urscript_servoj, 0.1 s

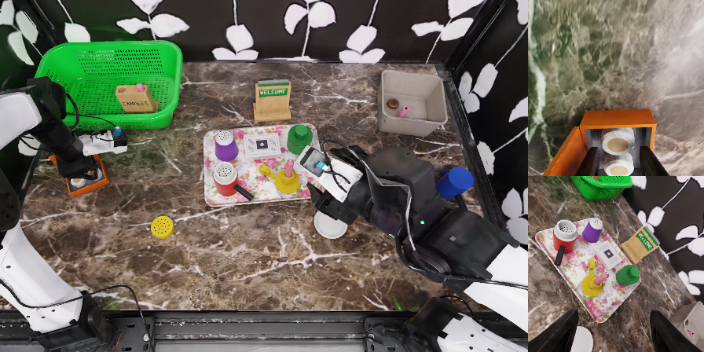R joints 39 55 42 -21 7 -29, 262 -114 220, 71 44 -55, 69 -56 45, 65. L joints 13 113 80 -54 0 80, 358 403 39, 1 1 -100, -90 -44 -2, 36. Camera -3 -2 719, 45 -1 -89, 0 -100 1
servoj([0.6891, 0.9587, 0.7367, -0.3642, 0.1173, -0.5037]) # right
rq_move(76) # right
servoj([0.2193, 1.9761, 1.3925, -0.9490, -0.0066, 1.3976]) # left
rq_move(157) # left

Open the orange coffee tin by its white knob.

rq_move(74) # right
servoj([0.2278, 2.0149, 1.3891, -0.9261, -0.0060, 1.3971]) # left
rq_move(155) # left
